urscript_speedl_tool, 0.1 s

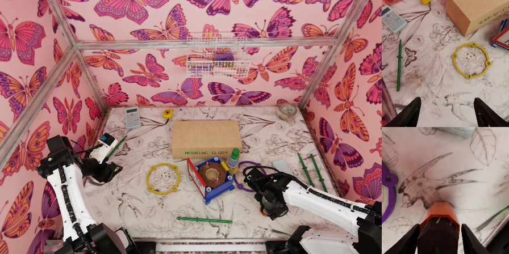R 295 833 276, 22 97 12, 50 -1 -87, 56. L -292 660 374, 34 77 54, 85 0 -53, 68. Camera 880, -1 77 64, 100 1 0

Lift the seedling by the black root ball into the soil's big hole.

speedl(in_tool([-0.010, -0.009, -0.026, 0.01, -0.61, 0.02]), a=5) # right
rq_move(98) # right
speedl(in_tool([0.000, 0.000, 0.000, 0.00, 0.00, 0.00]), a=5) # left
rq_move(67) # left
